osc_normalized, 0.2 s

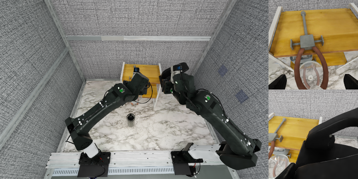R 307 -145 437, 93 8 -37, 9 -100 -1, 59. L 335 34 375, 84 -13 -53, -15 -99 1, 91. Camera -135 58 882, 65 -2 -76, -1 -100 1

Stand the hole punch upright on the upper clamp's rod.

[0.000, 0.000, 0.000, 0.000, 0.000, 0.000, 0.59, -0.109, 0.034, 0.060, 0.015, 0.011, -0.014, -1.00]
